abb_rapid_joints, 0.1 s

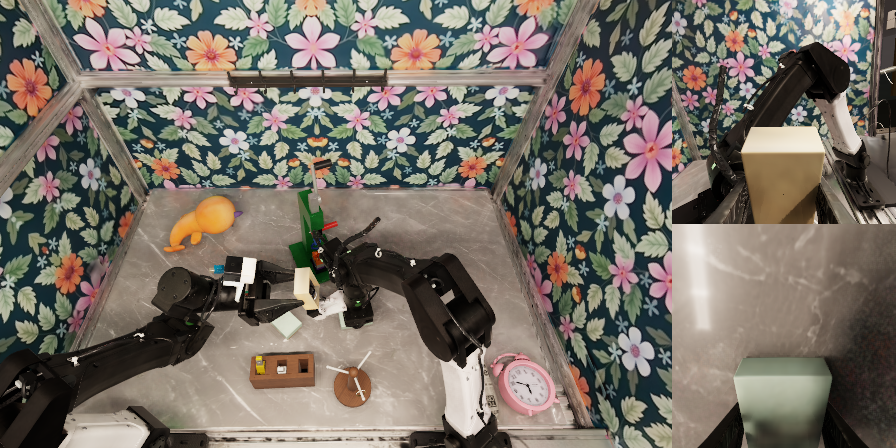R joints 36 114 75 -50 2 -64, 295 -103 20, 2 -2 -100, 99 17 2, 52. L joints -33 75 32 64 58 -10, 198 9 320, -3 -98 18, -99 0 -13, 46. Camera -125 -60 885, 64 0 -77, -1 -100 -1
T_ROB_R: MoveAbsJ [35.6,114.4,74.9,-50.1,2.2,-64.0], vmax, fine, tool0;
T_ROB_R: g_MoveTo 51.9;
T_ROB_L: MoveAbsJ [-32.6,75.3,31.6,64.1,57.6,-10.2], vmax, fine, tool0;
T_ROB_L: g_MoveTo 45.9;

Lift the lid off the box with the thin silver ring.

T_ROB_R: MoveAbsJ [35.6,114.5,74.9,-50.6,2.2,-64.4], vmax, fine, tool0;
T_ROB_R: g_MoveTo 49.5;
T_ROB_L: g_MoveTo 42.8;
